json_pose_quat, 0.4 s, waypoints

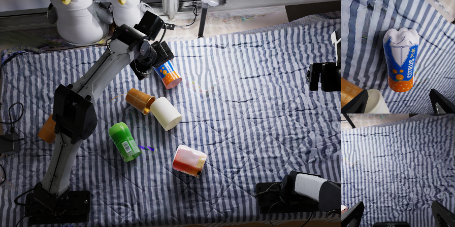R 269 -403 322, 47 0 -88, -1 -100 0, 95. L 420 32 104, 10 -31 -94, 43 -84 32, 89. Camera -75 14 1097, 32 -1 -95, -4 -100 0
{"right": {"position": [0.269, -0.403, 0.322], "rotation": [0.001, 0.970, -0.004, 0.241], "gripper": 0.095}, "left": {"position": [0.420, 0.032, 0.104], "rotation": [0.165, 0.960, 0.226, 0.015], "gripper": 0.089}}

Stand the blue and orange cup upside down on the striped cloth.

{"left": {"position": [0.441, 0.006, 0.032], "rotation": [0.214, 0.950, 0.219, -0.054], "gripper": 0.088}}
